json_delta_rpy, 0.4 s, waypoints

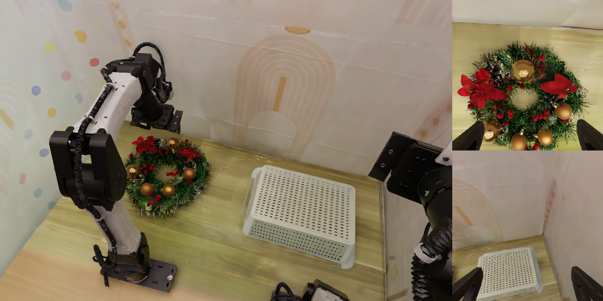R 160 -271 490, 86 -21 -46, -24 -97 -1, 94. L 364 268 192, 23 -6 -97, -1 -100 6, 93. Camera -121 -42 801, 59 14 -80, 23 -97 0

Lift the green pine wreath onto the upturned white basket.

{"right": {"position": {"x": -0.2, "y": 0.1, "z": 0.1}, "rotation": {"roll": 0.0, "pitch": -0.1, "yaw": 0.0}}, "left": {"position": {"x": -17.3, "y": 96.3, "z": -62.0}, "rotation": {"roll": -7.8, "pitch": 12.6, "yaw": -23.1}, "grip": 1.00}}
